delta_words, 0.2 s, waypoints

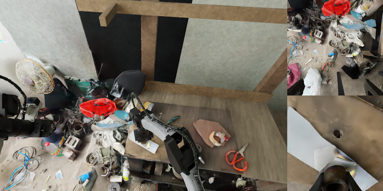R 1 844 392, 1 100 0, 98 -1 20, 34. L -416 564 314, 0 88 48, 100 0 0, 93. Camera 874, 0 75 66, 100 0 0

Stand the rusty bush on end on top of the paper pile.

R right 2 down 1 tipaway 0 open 18 L right 0
